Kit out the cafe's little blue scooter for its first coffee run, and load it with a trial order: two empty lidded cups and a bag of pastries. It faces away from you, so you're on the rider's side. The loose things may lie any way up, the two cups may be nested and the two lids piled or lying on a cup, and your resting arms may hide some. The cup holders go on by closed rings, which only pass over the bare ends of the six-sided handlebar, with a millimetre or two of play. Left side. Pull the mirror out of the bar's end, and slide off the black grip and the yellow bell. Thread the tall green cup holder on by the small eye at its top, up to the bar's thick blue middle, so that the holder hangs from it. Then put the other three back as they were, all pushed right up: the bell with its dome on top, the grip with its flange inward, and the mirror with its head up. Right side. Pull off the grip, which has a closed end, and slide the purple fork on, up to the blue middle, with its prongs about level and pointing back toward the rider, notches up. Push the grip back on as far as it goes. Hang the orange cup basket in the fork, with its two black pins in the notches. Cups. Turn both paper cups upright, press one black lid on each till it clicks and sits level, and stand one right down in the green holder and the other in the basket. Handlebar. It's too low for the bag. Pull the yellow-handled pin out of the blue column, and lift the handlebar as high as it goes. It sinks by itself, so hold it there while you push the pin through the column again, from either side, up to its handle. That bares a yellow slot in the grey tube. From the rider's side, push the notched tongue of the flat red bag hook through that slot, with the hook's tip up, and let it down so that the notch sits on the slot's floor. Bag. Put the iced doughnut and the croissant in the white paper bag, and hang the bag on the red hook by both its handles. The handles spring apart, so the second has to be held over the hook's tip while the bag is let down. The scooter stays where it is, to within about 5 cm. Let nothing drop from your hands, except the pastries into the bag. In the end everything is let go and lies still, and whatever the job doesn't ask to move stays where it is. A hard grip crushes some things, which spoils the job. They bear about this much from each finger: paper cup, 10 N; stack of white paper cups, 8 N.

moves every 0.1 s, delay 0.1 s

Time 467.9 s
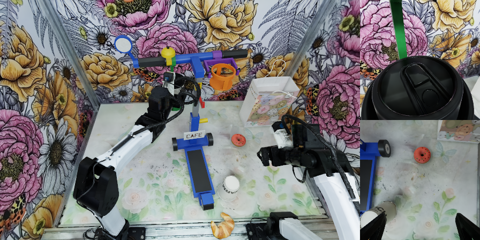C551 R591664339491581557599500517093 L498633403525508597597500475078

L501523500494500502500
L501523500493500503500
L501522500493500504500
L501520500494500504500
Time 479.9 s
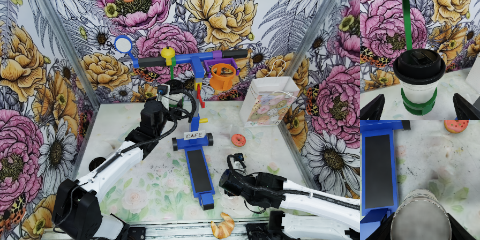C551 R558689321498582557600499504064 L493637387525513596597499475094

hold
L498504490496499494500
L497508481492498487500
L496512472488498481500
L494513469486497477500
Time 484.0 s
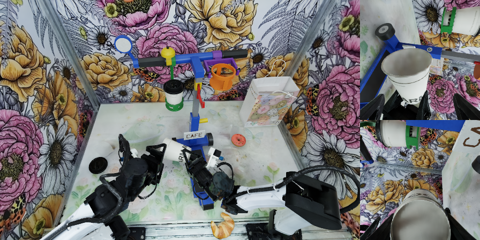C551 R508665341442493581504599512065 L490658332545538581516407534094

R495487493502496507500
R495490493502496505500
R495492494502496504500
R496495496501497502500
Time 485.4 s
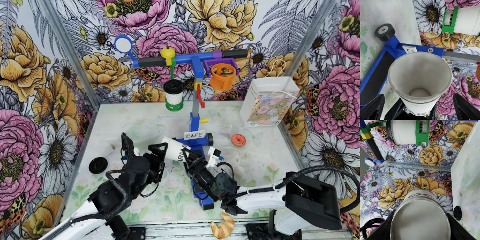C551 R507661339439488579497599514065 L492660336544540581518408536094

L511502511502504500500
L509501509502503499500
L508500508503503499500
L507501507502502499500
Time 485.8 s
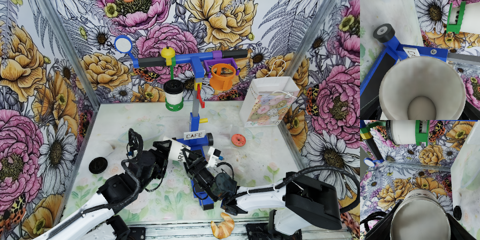C551 R507661339439488579498599513065 L494662339544540580519408535094

L507502507
L507502507
L506502508
L504501505
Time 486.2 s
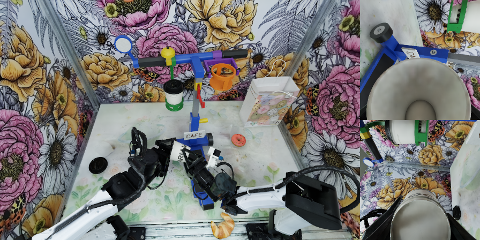C551 R507662339439488579498599513065 L496663342544540580519408535094

L503500503
L502499501
hold
hold
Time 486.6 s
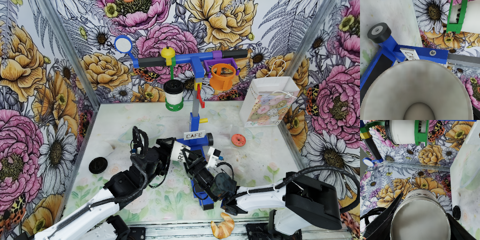C551 R507662339439488579498599513065 L496663342545539580519408534094

hold
L501502500
L501502499
hold
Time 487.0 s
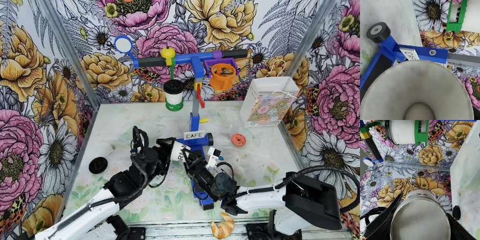C551 R507662339439488579498599513065 L496663342546539580519408534094

hold
hold
L500499500500500500495
L500500500500500500495
L500500500500500500495
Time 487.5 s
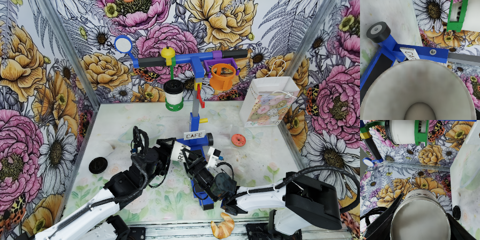C551 R507662339439488579498599513065 L496663342546539580519408534091

L500499500500500500495
L500500500500500500495
L500500500500500500495
L500500500500500500495
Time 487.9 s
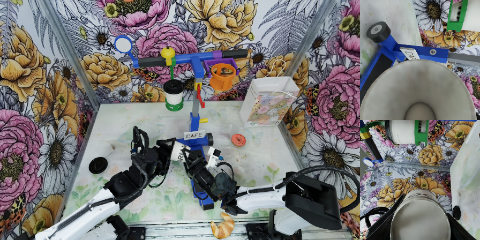C551 R507662339439488579498599513065 L496663342546539580519408534083

L500500500500500500495
hold
hold
hold
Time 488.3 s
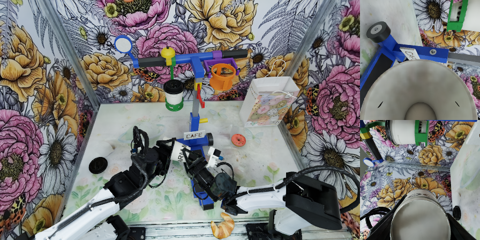C551 R507661339439488579498599513065 L497663342546539580519408534080

hold
L500500500500500500495
L500500500500500500495
L500500500500500500495
L500500500500500500509
hold
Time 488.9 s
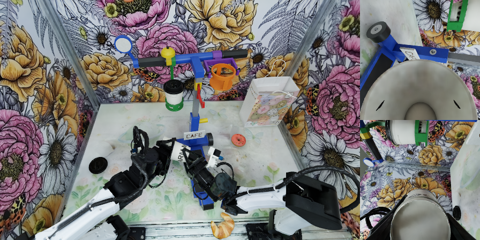C551 R507661339439488579498599513064 L497663342546539580519408534078

hold
hold
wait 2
R499500500500500500518
R500500500500500500518
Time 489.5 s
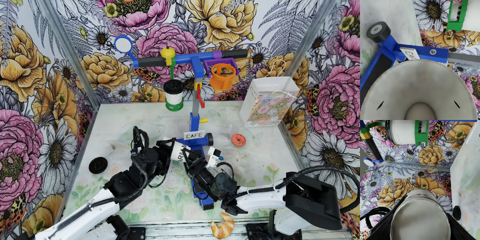C551 R507661339439488579498599513071 L497663342546539580519408534079

R500500500500500500510
hold
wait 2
R509502489
R517504477
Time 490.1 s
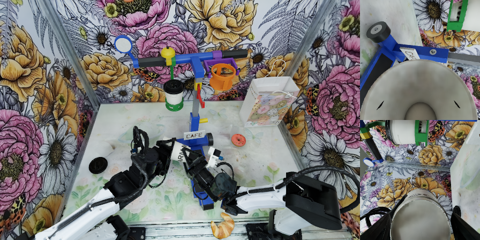C551 R507661338439488578498599513081 L497663342546539580519408534079

R522506472
R531505475500501496500
R537504481499501491500
R533505488499502490500
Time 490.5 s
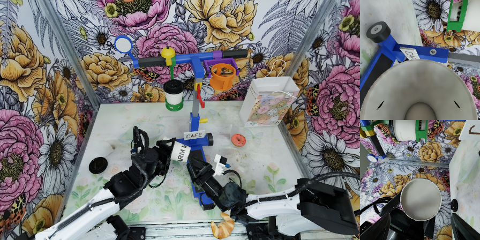C551 R515661329437489577498599513081 L497663342546539580519408534079

R531510496498500482500 L499506498503500507500
R528522503496499472500 L498511495506500515500
R533526506495497466500 L497517493508499521500
R535529507494496463500 L496517493510499524500
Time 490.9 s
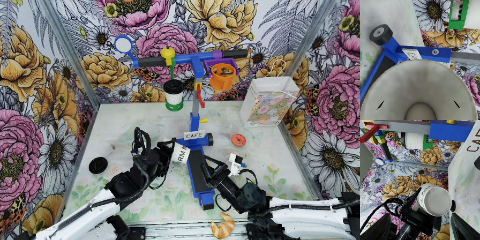C551 R528655329438493578506599514081 L497666341544541580529409530079

R531533505492493460500 L492518495510498526500
R529532502491492459500 L490519496511497527500
R530530500490491460500 L490519496511496528500
R532529498490490461500 L490519496511496528500
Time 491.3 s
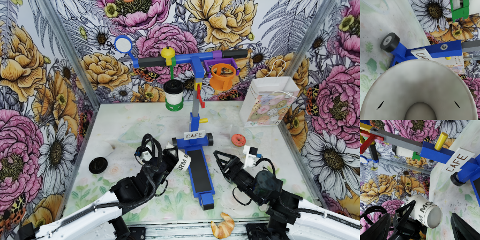C551 R540656333439513578535593512081 L496672338535543583551417522079

R534527498490490462500 L490516497512496527500
R534525497490490464500 L489514497513496527500
R534523495490489465500 L490514496513496527500
R535519494490489467500 L490513496513496527500
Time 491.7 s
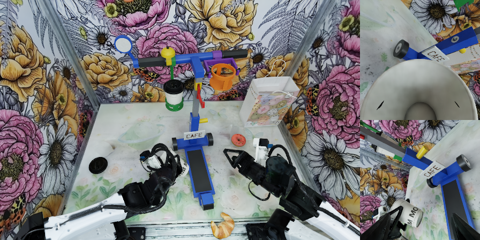C551 R553659335445536575562578508081 L495679336524543587572432514079

R535517494490489467500 L490513496513496526500
R535515494490488468500 L489512496513496526500
R535514494491488469500 L490512496513496526500
R536512495491489470500 L490511496513496526500
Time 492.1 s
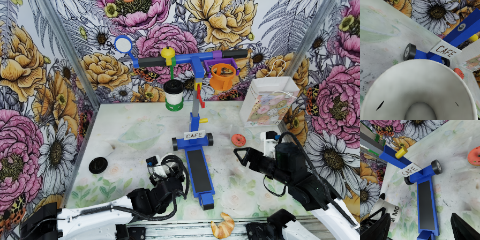C551 R566661337457556571583556506081 L494685333514539591587452507079

R536510495492489471500 L490511495513496526500
R537508496492489471500 L490510495514496526500
R538507496492489471500 L490510494514496526500
R538506497492490471500 L490510494514496526500
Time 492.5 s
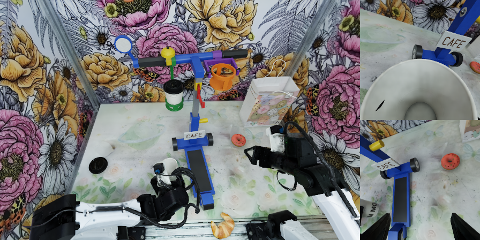C551 R578662339472570565595530509081 L493691331505533594597476503079

R526506496494492479500 L492503497511496518500
R525505496494493481500 L492504498510496515500
R526505497494495482500 L493506498509496513500
R528500499496496482500 L494511496509497514500
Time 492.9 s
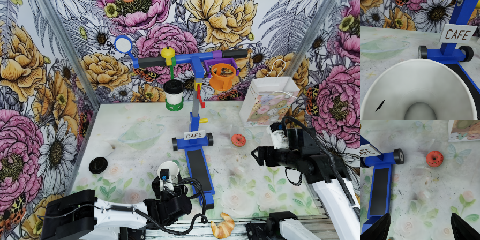C551 R586664339482578560598512514081 L492694330499526597600493502079

R521500499497497486500 L494508496507497511500
R512501498497497491500 L495505498506497506500
R507502498497499495500 L496503500505497502500
R505501499498500498500 L496506499504498502500
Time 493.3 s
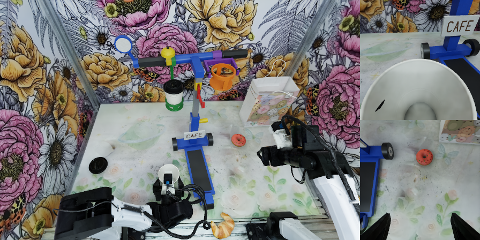C551 R590664339489580559598501517081 L492698330497522597600501503079

R504500499 L496507499503498502500
R504500499 L496506499503498501500
R502500499 L497506499502498501500
L496507499502498502500
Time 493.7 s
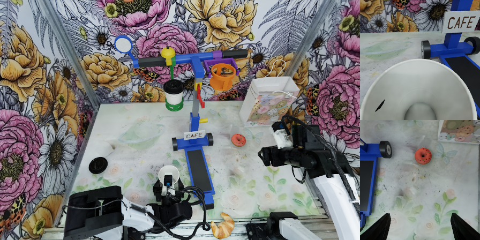C551 R591664339490581558599500517081 L492701330497522598600502503079

L496504499502498502500
L496502499502498501500
L496501499502498501500
L496501499502498502500
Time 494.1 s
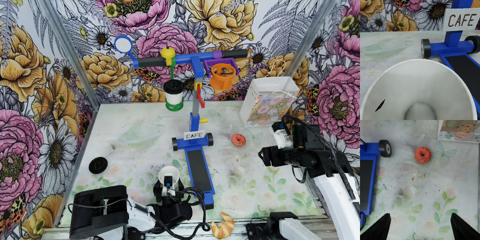C551 R591664339490581557599500517081 L492702330497521598600501503079

L495501499502498503500
L495501498502498503500
L495501498501499503500
L496501499
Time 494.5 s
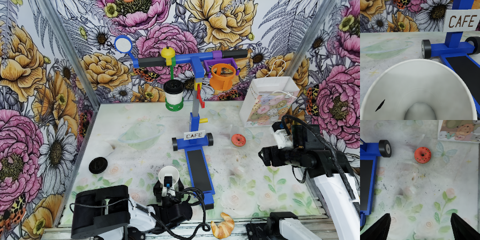C551 R591664339490581557599500517081 L492702329496520598600502504079

L497501500
L498501500
hold
hold
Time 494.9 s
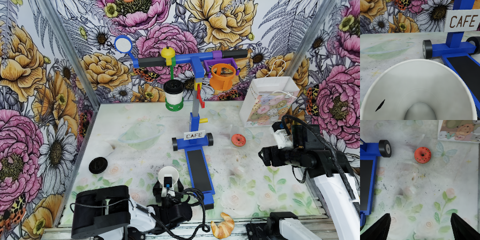C551 R591664339490581557599500517081 L491702329495519598600502504079

hold
hold
L500501500500500501516
L500501500500500501516
L500500500500500500509
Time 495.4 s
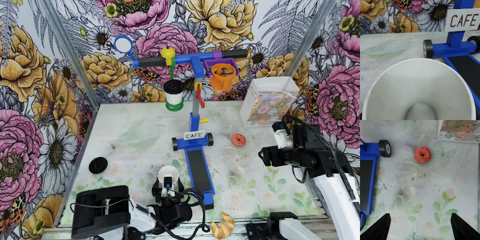C551 R591664339490581557599500517081 L490702329495520598600504504093

hold
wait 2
L501496485
L502493471
L502489466
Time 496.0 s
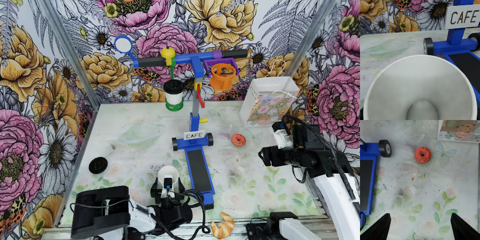C551 R591664339490581557599500517081 L492703325497521598600505502094

L493472471495497497500
L483460473489496499500
L473446482482496499500
L468437490475496497500
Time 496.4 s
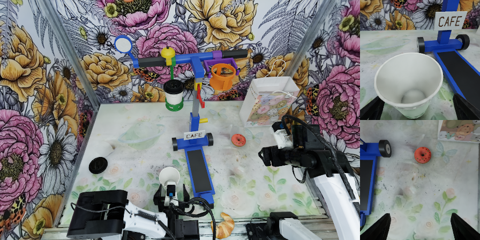C551 R591664339490581557599500517081 L496695318499527596600499501094

L455441500472495499500
L447461507471496505500
L447483512472497512500
L454490512474499512500
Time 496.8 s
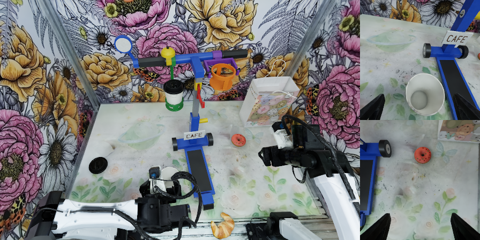C551 R591664339490581557599500517081 L482676320496549587599488512094

L465494509477501510500
L471496511478501508500
L472497515479500506500
L477497515482499504500
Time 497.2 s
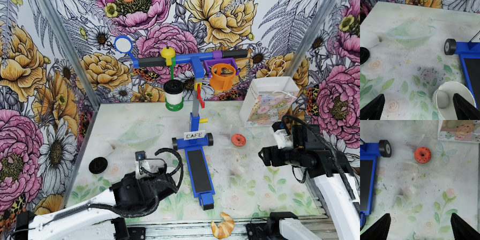C551 R591664339490581557599500517081 L468674326483566573597500522094

L479498518483500502500
L481500521483500501500
L480501522484499500500
L482501523486499498500
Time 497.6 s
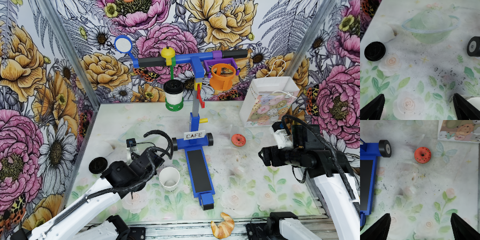C551 R591664339490581557599500517081 L457676332473577557594510531094

L482501525487500497500
L479502527488498496500
L477504527488499495500
L476505526489499494500
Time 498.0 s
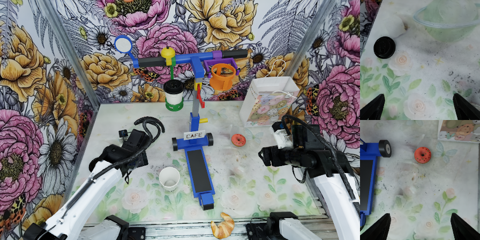C551 R591664339490581557599500517081 L447679338469586541592515537094

L475505526490499493500
L486500521495501494500
L485502519495500493500
L480504518495499492500
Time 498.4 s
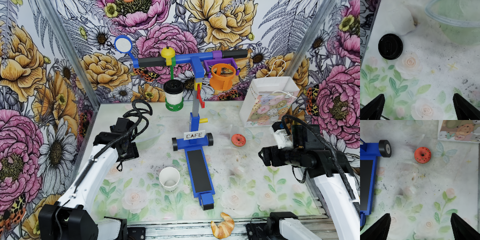C551 R591664339490581557599500517081 L438683343471591528591517539094

L470507520493496491500
L479505516495498493500
L481505514496500492500
L478506512496499491500
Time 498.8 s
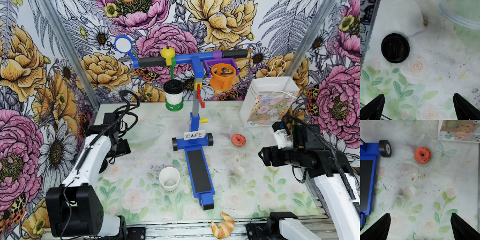C551 R591664339490581557599500517081 L428688347475595518589516543094

L468510514494497490500
L477507511495498492500
L480509508496499490500
L478510505497499489500
